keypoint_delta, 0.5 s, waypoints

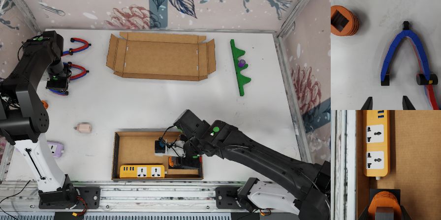R 53 751 130, -44 88 -17, 0 18 98, 34. L -387 788 420, -21 98 -1, -5 0 100, 35. Camera 847, 2 92 38, 100 -2 0

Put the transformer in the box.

R500505496495505534495492468 L500500500500500505500500496
